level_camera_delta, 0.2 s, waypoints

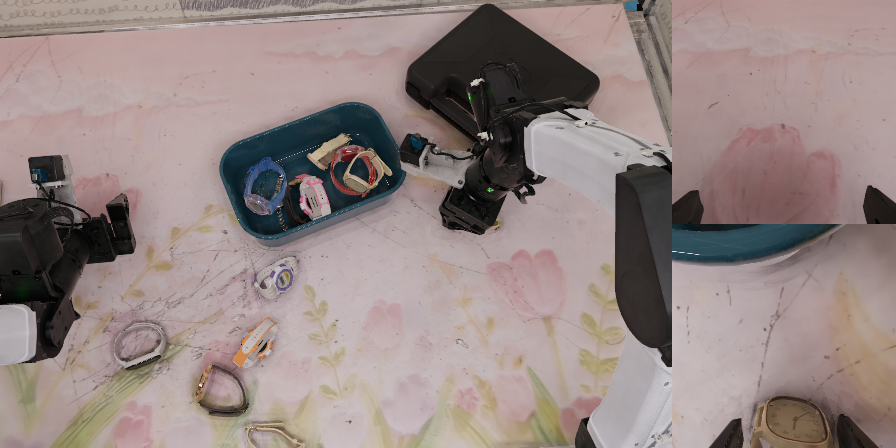R 157 786 396, -23 97 12, 44 0 90, 52. L -351 752 380, -7 52 85, 100 -1 9, 89. Camera 813, -2 91 42, 100 2 0

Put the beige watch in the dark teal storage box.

R502509492497500498492
